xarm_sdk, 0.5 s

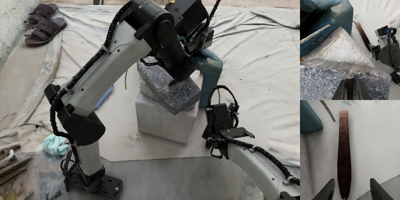R 281 -161 81, 56 -15 -82, -24 -97 1, 55. L 291 10 341, 36 -29 -89, -61 -79 1, 20. Camera -116 -17 782, 54 17 -82, 29 -96 -1
right.set_servo_cartesian([281.0, -160.5, 81.0, 179.1, -35.2, -13.1])
right.set_gripper_position(501)
left.set_servo_cartesian([291.2, 9.6, 340.7, 179.1, -27.6, -37.2])
left.set_gripper_position(183)

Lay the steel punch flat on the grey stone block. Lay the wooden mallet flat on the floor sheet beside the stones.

right.set_servo_cartesian([187.7, -141.3, 90.4, 179.8, -32.3, 25.0])
right.set_gripper_position(508)
left.set_servo_cartesian([289.0, 12.1, 360.8, 179.9, -30.9, -37.6])
left.set_gripper_position(302)
